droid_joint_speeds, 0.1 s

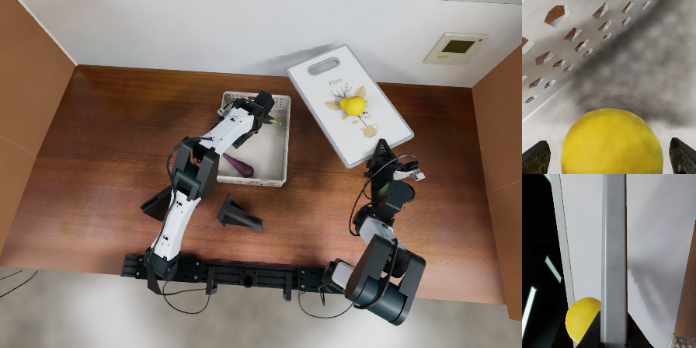R joints -25 82 21 63 -22 92, 376 -348 226, 100 -4 2, 2 2 -100, 10. L joints -27 144 121 -62 -25 -78, 477 85 30, 24 34 -91, 79 -62 -2, 73. Camera 6 -33 945, 33 2 -94, 7 -100 0

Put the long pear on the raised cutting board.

[0.00, 0.00, 0.00, 0.00, 0.00, 0.00, 1.00, 0.00, 0.00, 0.00, 0.00, 0.00, 0.00, 0.58]
